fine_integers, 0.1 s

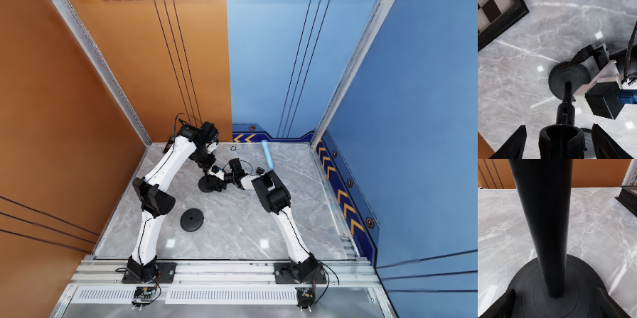R 422 103 29, 1 95 -30, 100 -1 0, 79. L 424 114 188, 23 9 -97, -48 -85 -19, 67. Camera -56 -62 796, 64 0 -77, 0 -100 0
42209,10330,2872,-14443,-14216,-10515,7866,42385,11385,18812,-28782,7801,-3002,6655

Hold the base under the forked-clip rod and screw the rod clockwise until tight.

41977,10042,1412,-14872,-14254,-10250,7850,42352,11388,18766,-28796,7812,-2970,6698
